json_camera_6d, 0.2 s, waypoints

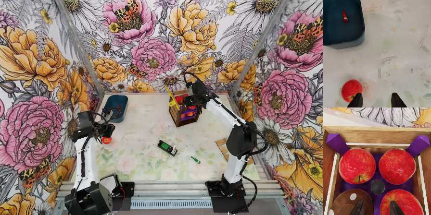R 175 -47 925, -22 -2 97, 95 -24 21, 32. L -291 113 783, 17 -1 99, 97 20 -16, 36. Camera 879, 1 -64 -77
{"right": {"position": [0.175, -0.047, 0.925], "rotation": [-0.230, -0.970, -0.073, 0.947, -0.241, 0.213], "gripper": 0.032}, "left": {"position": [-0.291, 0.113, 0.783], "rotation": [0.192, -0.980, -0.047, 0.967, 0.197, -0.160], "gripper": 0.036}}

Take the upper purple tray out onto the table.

{"right": {"position": [0.167, -0.056, 0.947], "rotation": [-0.222, -0.969, -0.105, 0.947, -0.240, 0.215], "gripper": 0.032}, "left": {"position": [-0.291, 0.113, 0.783], "rotation": [0.193, -0.980, -0.046, 0.968, 0.198, -0.153], "gripper": 0.036}}
